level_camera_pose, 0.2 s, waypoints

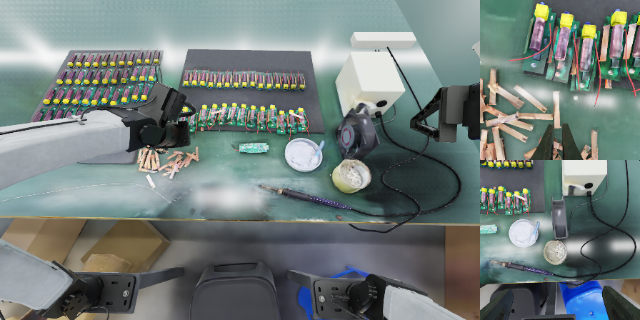R 317 262 185, 1 89 45, 100 1 -4, 92. L -193 517 328, -4 87 50, 100 0 8, 10. Camera 566, -1 90 43, 100 1 0
R579565296501589545600501496092 L452629332496587550600500508010

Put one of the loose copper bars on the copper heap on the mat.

L450633336494588548599501511019
